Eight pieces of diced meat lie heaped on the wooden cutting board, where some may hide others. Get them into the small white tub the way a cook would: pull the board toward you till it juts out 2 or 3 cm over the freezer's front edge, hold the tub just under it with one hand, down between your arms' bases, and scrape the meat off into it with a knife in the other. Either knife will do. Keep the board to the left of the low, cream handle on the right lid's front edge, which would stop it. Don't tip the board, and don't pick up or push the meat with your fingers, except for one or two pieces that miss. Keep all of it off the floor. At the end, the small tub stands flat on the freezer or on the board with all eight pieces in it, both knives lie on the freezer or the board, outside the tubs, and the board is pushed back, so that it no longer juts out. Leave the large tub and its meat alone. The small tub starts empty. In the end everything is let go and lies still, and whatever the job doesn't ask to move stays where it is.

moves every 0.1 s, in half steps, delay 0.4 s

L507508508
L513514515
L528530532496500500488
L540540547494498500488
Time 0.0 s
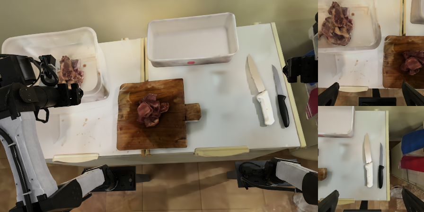C569 R580646325497586550600500506092 L403650313495590543600505502092

L533540542494496498494
L531542542494494498500
L534542546496494500500
L544548553494494500500
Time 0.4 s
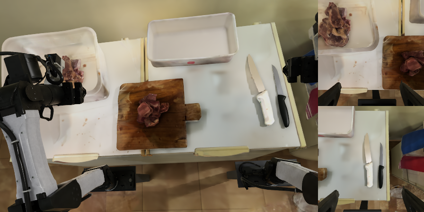C569 R580646325497586550600500506092 L406652316495591542600505500083

L531538536494494498500
L529538536494494500500
L533538544496494500500
L544548555494496500500
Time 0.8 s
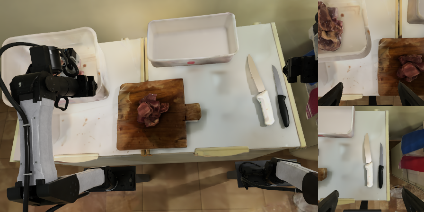C569 R580646325497586550600500506092 L413659323496592539600505499080

L531538540496494500500
L531534540498494500500
L536532545500494500500
L544546555496496500500
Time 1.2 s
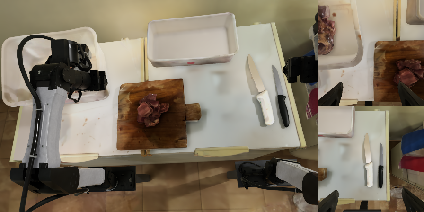C569 R580646325497586550600500506092 L419666330496594535600505499080

L533532544
L532524548500496500500
L534518558504496500500
L541528565502498498500
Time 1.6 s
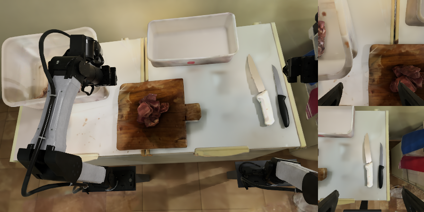C569 R580646325497586550600500506092 L424674336496595531600505499080

L537546559496498498500
L530552556494496498500
L526544550496496498500
L521548545492498497500
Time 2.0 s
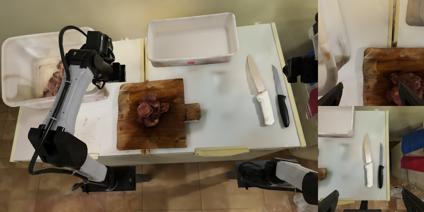C569 R580646325497586550600500506092 L430682342495597526600505499080

L517548543492498497500
L515548539492498497500
L512530525494498496500
L512522523496498494500
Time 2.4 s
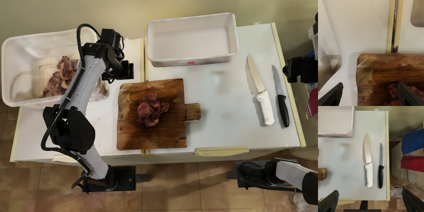C569 R580646325497586550600500506092 L433693348494598517600506499080

L510516523498498494500
L510520525498498494500
L509520519496498496500
L509516519
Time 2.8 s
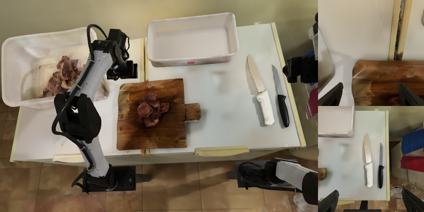C569 R580646325497586550600500506092 L434702352494599510600507499080

L507510519500500496500
L507508519500498496500
L509508519500500496500
L509510517498500496500
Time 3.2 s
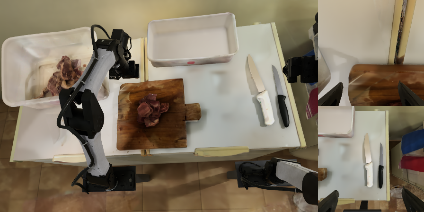C569 R580646325497586550600500506092 L435706353494600507600506499080

L507506517
L507502516
L507496514
L507494514
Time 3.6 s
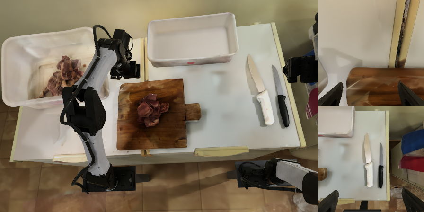C569 R580646325497586550600500506092 L435709354494600504600506498080

L507494514
L507494514
L505496510
L502498506
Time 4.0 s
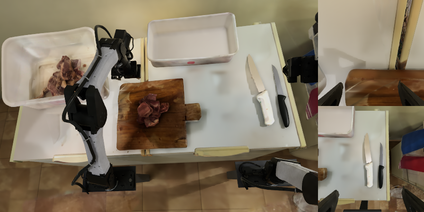C569 R580646325497586550600500506092 L435711354494600502600506498080

hold
hold
hold
hold
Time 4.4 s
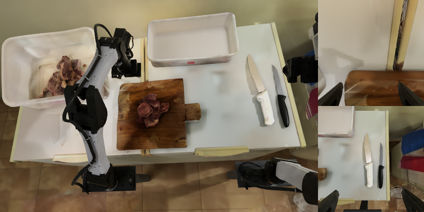C569 R580646325497586550600500506092 L436710356496600504600505498080

L500510502498498500500
L502520504496498500500
L504540502492498501500
L506554502490498499500
L506558498490500499500
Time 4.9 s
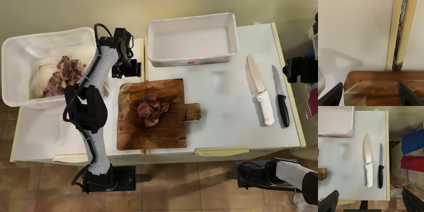C569 R580646325497586550600500506092 L436710356496600504600504498080

L508556495492500499500
L517540483494502498500
L526528466492502499500
L530524448488504501500
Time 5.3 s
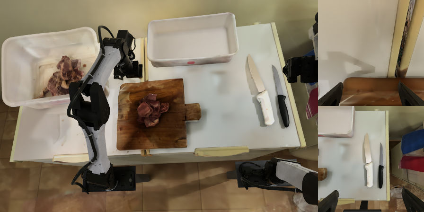C569 R580646325497586550600500506092 L437715356496600500600504498080

L539518433484506501500
L546512418484506501500
L549514408482508499500
L548514414480508498500
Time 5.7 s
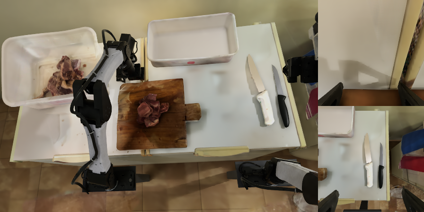C569 R580646325497586550600500506092 L438722356497600497600503499080

L544514418480508498500
L538514425482506497500
L534512425484506497500
L535512427484506497500
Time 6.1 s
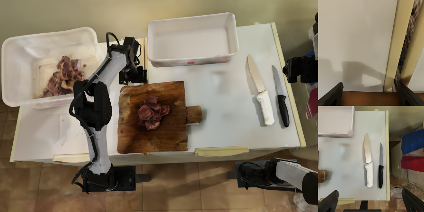C569 R580646325497586550600500506092 L441723353495600498600505500080

L533512429484506497500
L533512431484508497500
L533512431484508497500
L533512429482508497500
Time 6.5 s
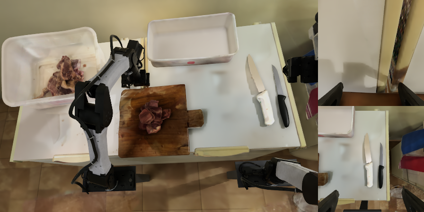C569 R580646325497586550600500506092 L443723349495600497600505500080

L529512434482508497500
L527512438484508497500
L524512440484508497500
L522512442484508497500
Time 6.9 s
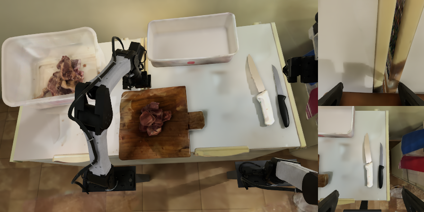C569 R580646325497586550600500506092 L445723347495600497600505501080

L522512442484508497500
L522512442484508497500
L522512442484508497500
L522512444484508497500
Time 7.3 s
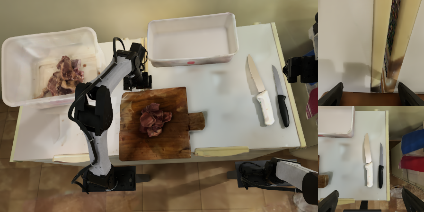C569 R580646325497586550600500506092 L446723346495600496600505501080

L519508454484508497500
L513502463484508497500
L507488485488508497500
L501476510492512497500
L502466520508518495500
L504454530524522496500
L506436522536526497500
L507416514542528499500
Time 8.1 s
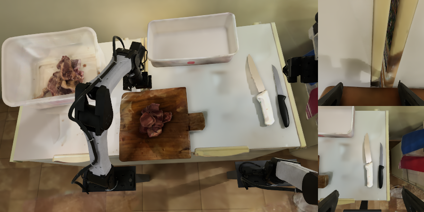C569 R580646325497586550600500506092 L446721345495600492600505500080

L508406505546530499500
L510412503546530501500
L520428496536536503483
L530440496530540504483
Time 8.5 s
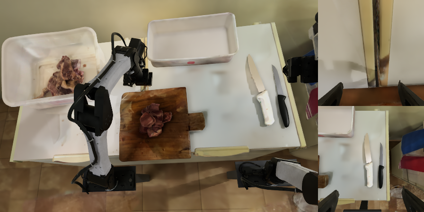C569 R580646325497586550600500506092 L447717349498600502600502491080

L542450499524546504492
L552454498520550502500
L560452499520554502500
L567444507522556498500
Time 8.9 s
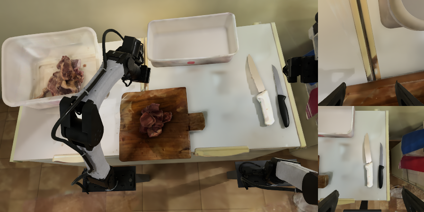C569 R580646325497586550600500506092 L449705352504597526597502478068

R500512498500500502482 L571434515526558496500
R500526496498500502482 L576428520526558494500
R497552490498498506491 L573434516524556494500
R495564484501496508500 L573442513522554494500
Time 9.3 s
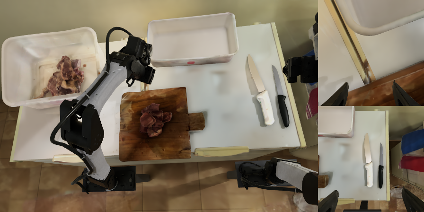C569 R580646325497586550600500506092 L456702353508595531590506457064

R495550482501496508500 L554464504514544497500
R493552483501494510500 L552476502512542497500
R493560484503494510500 L554482502510542497500
R491558483501494510500 L552484502510540497500
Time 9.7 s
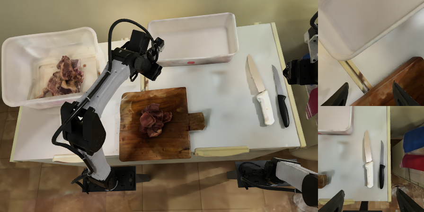C569 R580653325496588548600502506075 L465693357520591537576510436064

R489560483501494510500 L556490502510542497500
R491564487503494512500 L556496504510544495500
R491558485501494510500 L552502502510540495500
R491562485501494512500 L554508502510542495500
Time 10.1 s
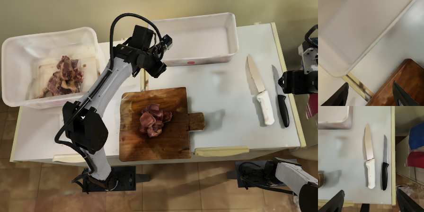C569 R580665323492588546600506506075 L472690359529588538563513423064

R491564487503494512500 L559506506512544493500
R491558485503494510500 L557504508512542493500
R489562485501494510500 L559504508512544493500
R491562487503494510500 L561504507512544493500
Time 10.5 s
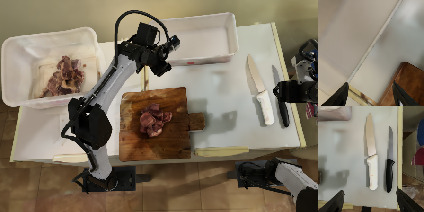C569 R580676321488589544599510507075 L478691361536586535549514414064

R491560487501494510500 L556504504512542493500
R491552487501494510500 L550506498510540493500
R491542491503494510500 L546504495508536493500
R491538493503496510500 L542502495508530493500
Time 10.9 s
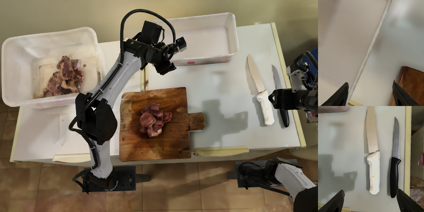C569 R580688318483589543599514508075 L484693364544584531533517407064

R492532495501496508500 L538500495506526494500
R492528495501496508500 L534498493504524496500
R492522495500496506500 L530498494504520496500
R494518496500496506500 L528498494506518496500
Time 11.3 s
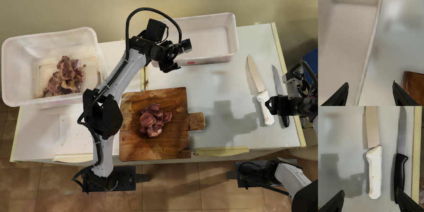C569 R580698316480588543598518509075 L489695366550582526518520404064

R494516498500496506500 L527498492504516496500
R494518498500498506500 L528498494504516496500
R494520496500498506500 L528500494504516496500
R494516496500498506500 L523500492504514496500
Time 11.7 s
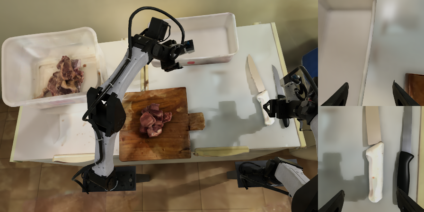C569 R579702316478588542598520510075 L492696367553582523511521403064

R496508496500498506500 L521498490502512496500
R496504498 L519496489502510496500
R496502500 L517496491502508498500
R494502500 L517496489500508498500
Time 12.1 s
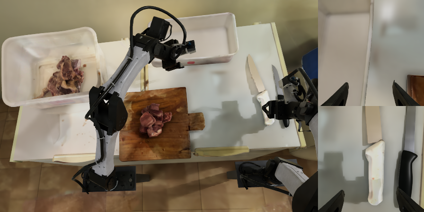C569 R579705315477588542597521511075 L494696368555581522506522403064

R494502500 L517496491500506498500
R496500500 L514498493500506498500
L508500495
hold
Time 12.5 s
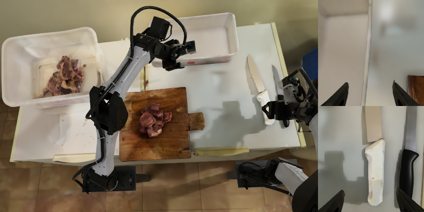C569 R579705315476588541597522511075 L494696368556580521504523403064

hold
hold
hold
hold
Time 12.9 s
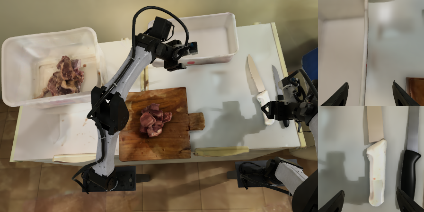C569 R578705315474587542597523511075 L496696367557580519502523403064

hold
R500508502 L502506502
R498514506 L506510506
R497530512 L515522511
R495540518 L523532516
R491548519 L529540516
R489546515 L529538516
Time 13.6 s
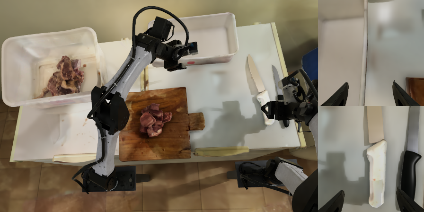C569 R578706315474587542597523512075 L496696367557580519501522403064

R491538511 L523528514
R493532509 L519518515
R495526508 L515512513504494498500
R496524506 L513512513504494500500
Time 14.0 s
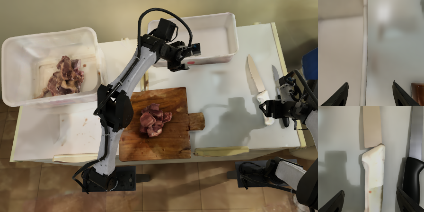C569 R579712319474586544597523513075 L500702369557580518500522402064

R496522504 L511516507
R496520504 L506522506498494502500
R496514502 L505516508498494502500
R498512502 L505510510500494502500
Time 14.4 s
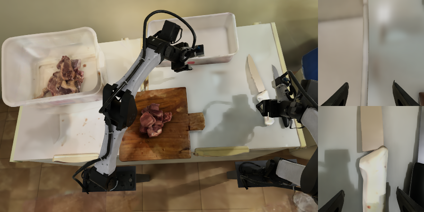C569 R578717321473586543596524513075 L503705370558579519499523403064

R498514504 L507506512
R498514504 L505508508
R498510500 L502508504
R498510494 L498508502498494502500
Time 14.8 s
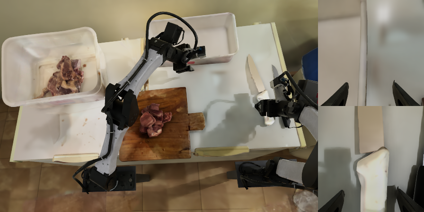C569 R577720322473586543596524512075 L505708370558580518499522403064

R498510494 L496504504500494502500
R498510494 L496504504500494502500
R498510494 L496504504500494502500
R498510494 L496504502
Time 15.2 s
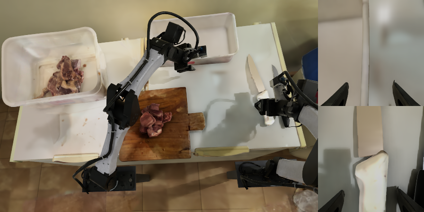C569 R577720324473586544596523513075 L506709371558579518499523403064

R498510494 L498504500
R498510494 L498506498
R497510492 L498504496
R499510492 L500502496
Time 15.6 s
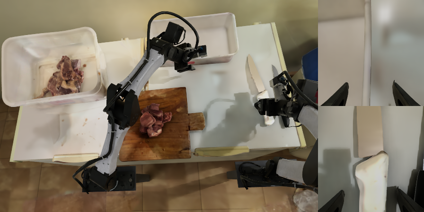C569 R577721324474586544596523512075 L506709372558579519501523403064

R499510492
R499510492 L500494500
R499510492 L500494500
R499510492 L500494500
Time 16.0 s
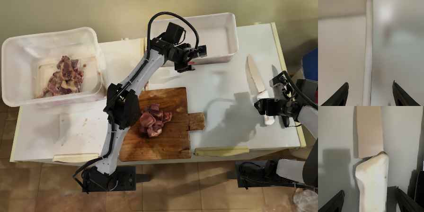C569 R577721324474586544597523512075 L506710372557580520502523403064

R499510492 L500492500
R497510492 L500492502
R497510492 L500492502
R499510492 L500492502
R499510492 L500492502
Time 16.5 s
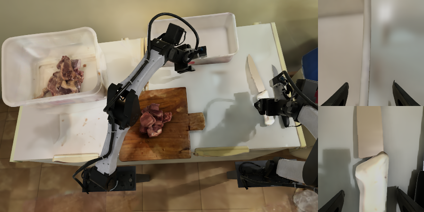C569 R577721324474586544597523512075 L506711371557580519502522402064

R499510492 L500492502
R499510492 L500492502
R499510492 L500492502
R499510492 L500492502
R499510492 L500492502
R499510492 L500492502
R497510492496500498460 L500492502502500500460
R499510492496500498460 L500492502502500500460
R498506494496500500460 L500492502500500498460
R500502496498500500460 L500494500500500500476
R500502496498500500460 L500498500500500500492
R500502496498500500460
hold
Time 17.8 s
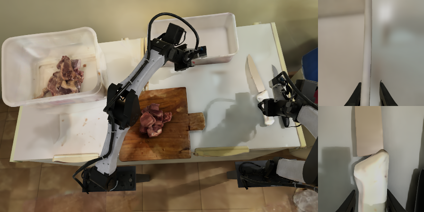C569 R577721323474587543597523512041 L506710371557580519502522403017

L502502502500500500495
R500490496 L502494502
R500480496 L502488500
R500456496 L502470500
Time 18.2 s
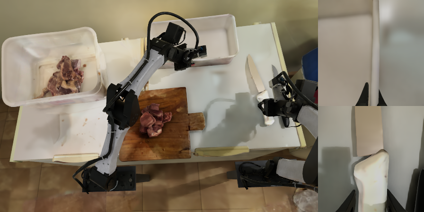C569 R577721323474587543597523512041 L505709371557580519502522403005

R504432504 L504456500
R509424519512500495490 L506454502
R515420539521500492490 L509458507508502495495
R513432545524500494490 L508474505506502498495
R511444541522500496490 L506480504
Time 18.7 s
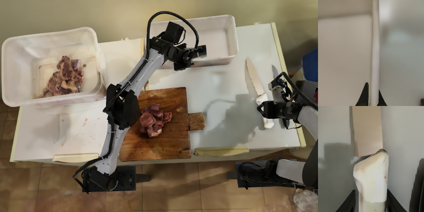C569 R576721320473588538596525510041 L505708370556581518502521402005

R509452539520500496490 L509482507506502498495
R509454537520500496490 L509486507506502498495
R509452539520500496490 L506492506
R509452539522498496490 L506494504
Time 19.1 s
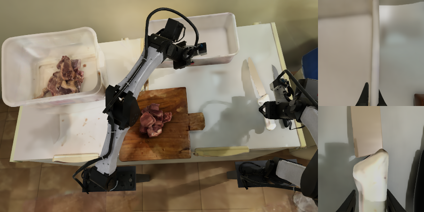C569 R576717317473590534596525509040 L505703370556581518502520402005

R507460534518498499490 L506496504
R501478518510498501490 L506498504
R499490510506498502490 L504500502
R498494506 L504506498
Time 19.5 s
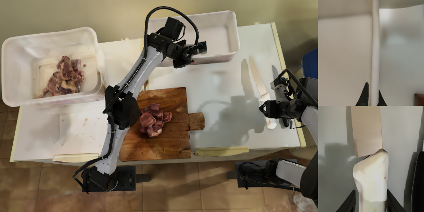C569 R577715319475589537597524509040 L505702370556581519502521402005

R500496504 L502506498
R500496502 L502506498
L500506500
L500504500
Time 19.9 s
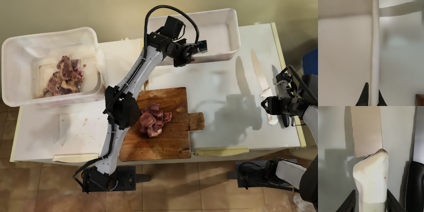C569 R577711321475588541597523511040 L505701371557580520502522403005

hold
hold
hold
hold
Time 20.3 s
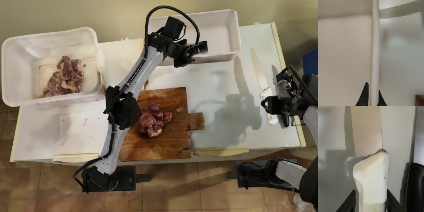C569 R577711322474587542597523511040 L506701370557580519502522403005

L501486490502496498495
L502472480502494498495
L503446458500488498495
L506404447506484494495
L508368451513480489495
L506356449513478489495
